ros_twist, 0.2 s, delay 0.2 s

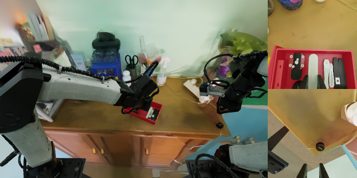R 207 -369 123, -1 0 -100, 79 -62 -1, 19. L 282 -43 83, 54 -29 -79, -43 -90 3, 14. Camera -79 -4 555, 69 2 -72, 1 -100 -1

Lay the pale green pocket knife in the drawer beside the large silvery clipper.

right_twist: {linear: {x: 0.000, y: 0.000, z: 0.000}, angular: {x: 0.00, y: 0.00, z: 0.00}}
right_gripper: {position: 0.018}
left_twist: {linear: {x: -0.002, y: 0.002, z: 0.002}, angular: {x: 0.00, y: 0.00, z: 0.00}}
left_gripper: {position: 0.009}
